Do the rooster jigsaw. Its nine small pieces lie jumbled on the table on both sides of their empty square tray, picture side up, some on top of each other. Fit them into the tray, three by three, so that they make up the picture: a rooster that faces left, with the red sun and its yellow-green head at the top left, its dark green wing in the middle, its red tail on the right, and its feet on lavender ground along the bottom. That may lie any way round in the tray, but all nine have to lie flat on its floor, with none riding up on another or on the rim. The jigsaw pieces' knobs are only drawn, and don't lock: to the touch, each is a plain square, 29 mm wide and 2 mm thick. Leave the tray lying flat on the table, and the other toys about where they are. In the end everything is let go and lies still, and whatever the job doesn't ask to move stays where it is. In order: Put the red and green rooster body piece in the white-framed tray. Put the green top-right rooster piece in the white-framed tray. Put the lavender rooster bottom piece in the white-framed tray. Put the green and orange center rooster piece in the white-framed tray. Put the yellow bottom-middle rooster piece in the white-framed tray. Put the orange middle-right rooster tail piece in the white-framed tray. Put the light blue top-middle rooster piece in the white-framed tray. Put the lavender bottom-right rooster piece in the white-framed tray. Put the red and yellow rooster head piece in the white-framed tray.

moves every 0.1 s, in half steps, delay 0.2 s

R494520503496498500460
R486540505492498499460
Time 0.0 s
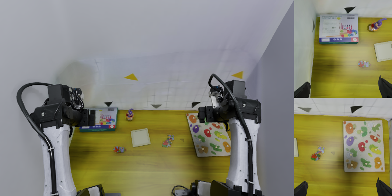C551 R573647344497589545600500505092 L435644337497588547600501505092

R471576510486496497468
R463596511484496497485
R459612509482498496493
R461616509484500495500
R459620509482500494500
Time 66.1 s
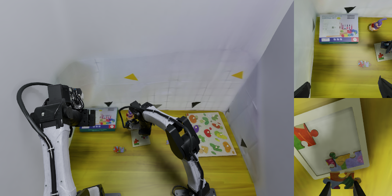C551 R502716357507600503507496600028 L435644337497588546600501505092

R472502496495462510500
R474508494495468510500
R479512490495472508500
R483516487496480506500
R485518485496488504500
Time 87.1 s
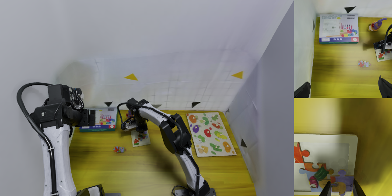C551 R494721363500600499478501598028 L435644337497589546600501505092

R492486495
R492486495
R492486495
R494486497
R498486500
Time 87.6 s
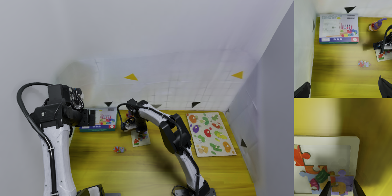C551 R494721362500600499479501598028 L435644337497589546600501505092

R500488502
R500488502
R500488502
R498488502
R498488502
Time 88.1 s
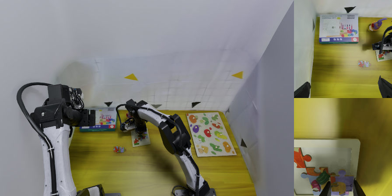C551 R494721362501600500480500598028 L435644337497589546600501505092

R498492502
R498496502
hold
hold
hold
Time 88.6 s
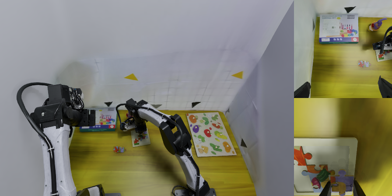C551 R493720362500600501480499598028 L435644337497589546600501505092

R496504496
R495510492
R497514488
R497518490
R501514494
R500510498
R502506498
R500506500
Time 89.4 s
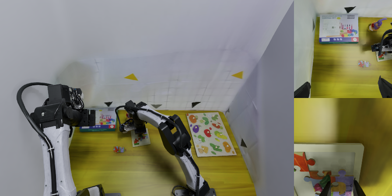C551 R493722360500600501479500598028 L435644337497589546600501505092

R500506500
R502506500
R502506498
R502504498
hold
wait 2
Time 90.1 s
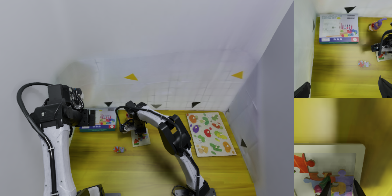C551 R493722360500600500479500598028 L435644337497589546600501505092

hold
R496488506502500502500
R491476511504500504500
R493478509502500502500
R495480508500500500500
R493482507
R493486509
R493496507
R495502508
R496506506
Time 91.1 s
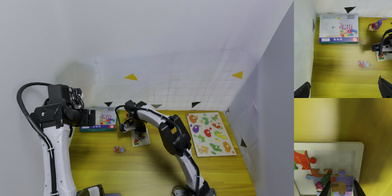C551 R493721360501600500479500598028 L435644337497589546600501505092

R498510502
R500510500
R502512498
R502510498
R502508498
R502508498
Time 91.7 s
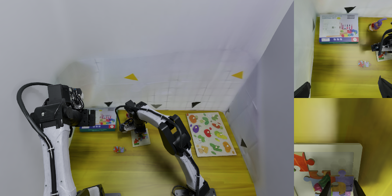C551 R492721361500600501479499598028 L435644337497589546600501505092

R502508498
R500506500
R500506500
R500506500
R500506500
R500506500
R500506500
R500506500
R500506500
R500506500
R500504500
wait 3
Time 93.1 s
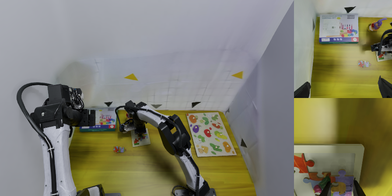C551 R493722360500600500479500598028 L435644337497589546600501505092

hold
R500498502500500500514
R500498502500500500510
R498498504
R498498504
hold
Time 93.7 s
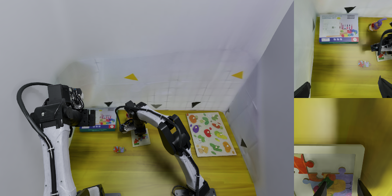C551 R493723360501600500479500598039 L435644337497589546600501505092

hold
hold
R491474511506500504500
R482448523511500509500
R499430494507500507472
R520420460504500502472
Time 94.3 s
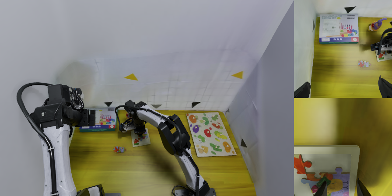C551 R491721362499600502479498598038 L435644337497589546600501505092

R541442425500500500487
R548468406500500500500
R534504427
R516524455498500498500
R504522478
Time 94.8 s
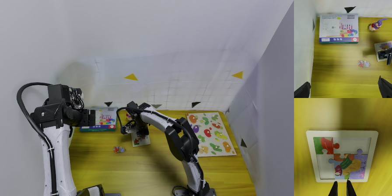C551 R496714353500600501479499598010 L435644337497589546600501505092

R501514484498502498500
R502514482
R502518482
R502522482
R504526480498500498500
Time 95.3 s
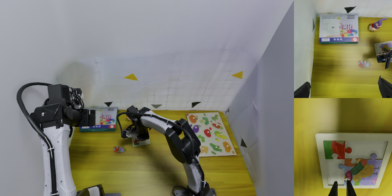C551 R497717349500600501479499598010 L435644337497589546600501505092

R506524482
R510518483
R509514485
R509514485
R509512485
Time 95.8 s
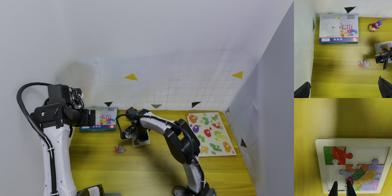C551 R496719348499600502479498598010 L435644337497589546600501505092

R509512487
R507508491
R503502494
hold
hold
hold
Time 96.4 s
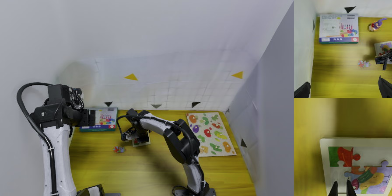C551 R497721347501600500479500598010 L435644337497589546600501505092

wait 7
R496504500
R494512497
R494516496
R497518494
R498516496
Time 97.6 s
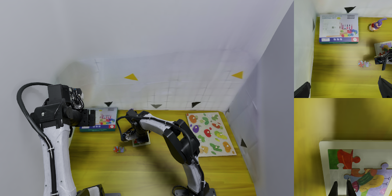C551 R496722347500600501479499598010 L435644337497589546600501505092

R500516496
R502514496
R502514496
R502514496
R502512496
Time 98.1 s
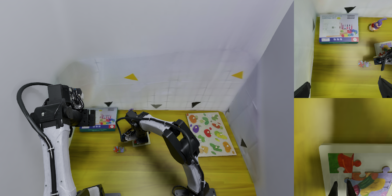C551 R495722346499600502479498598010 L435644337497589546600501505092

R502512496
R502512498
R500508498498500498507
R500504500498500500507
hold
R500502496
R500502498
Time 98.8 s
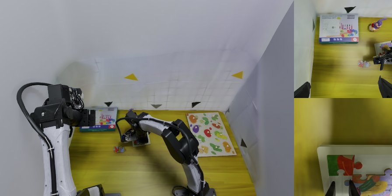C551 R496724346500600502479499598016 L435644337497589546600501505092

R498502498
R498502500498500500505
R498502500500500500505
hold
hold
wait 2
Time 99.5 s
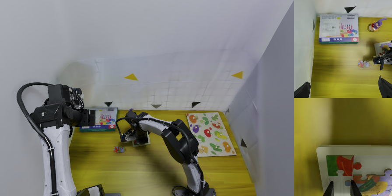C551 R495724347500600502479499598021 L435644337497589546600501505092

R500502498498500500506
R500502498498500500506
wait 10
R500500500500500500492
R500498500500500500492
R489472513506500504495
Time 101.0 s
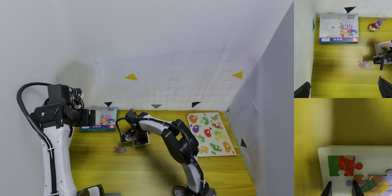C551 R496724346500600501479499598024 L435644337497589546600501505092

R478448526511500509500
R476450528513500511500 L506518499497488492460
R480454524511500509500 L514536497491476483460
R487462517509500507500 L526574496486458473474
R487462517509500507500 L537596495483444466491
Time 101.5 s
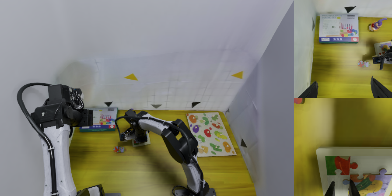C551 R494722347499600501479499598018 L435646337497589545600499507062

R505448512509508507520 L543616490481434464500
R523432512507514507520 L543622486479426464500
R555418509507524507510 L544626484479422464500
R580404507509532509500 L544626484477418466500
R606408503507538507500 L544626484477418468500
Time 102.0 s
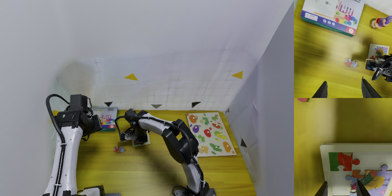C551 R496720346500600500481500598037 L443668337503594533591483539044

R615418498505538506500 L543626486474416470500
R617428492504538504500 L543632486470416473500
R617432490504538504500 L544638484464416475500
R615432490506538504500 L538622481464416479500
R615434488506536504500 L532604481464416481500
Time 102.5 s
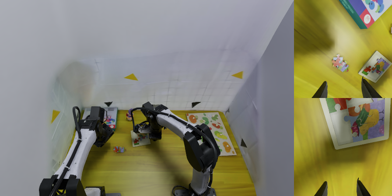C551 R517706346500600500505500600037 L453694337508597522559478578044

R618436486506536503500 L523570486465416483500
R616440486504534502500 L519546488467416483500
R616442486506534501500 L517528491473422486500
R616444484506532501500 L518516498477426488500
R602448485506528501500 L516512503481440490500
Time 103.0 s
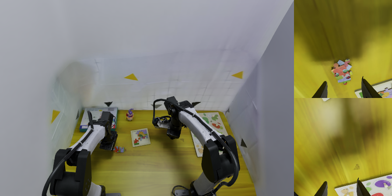C551 R541696344500600499532502595037 L457712334510599504513495599044

R589454488508524501500 L516512503485450491500
R565460495510516499500 L516510501491468493500
R552460498512512499500 L516510501496480496500
R532462501512506499500 L512508501498488496500
R520466504514502499500 L510508499496494496500
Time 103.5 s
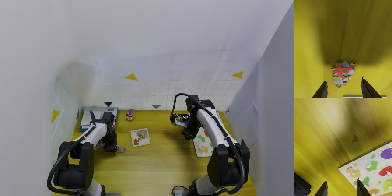C551 R560691341500600495551504586037 L458715334514599498482504598044

R512468505514500499500 L508508495496496498500
R510470505514500499500 L506508495
R510470505512500499500 L506506495
R510470505512500499500 L506506495
R508476503510500499500 L506506495
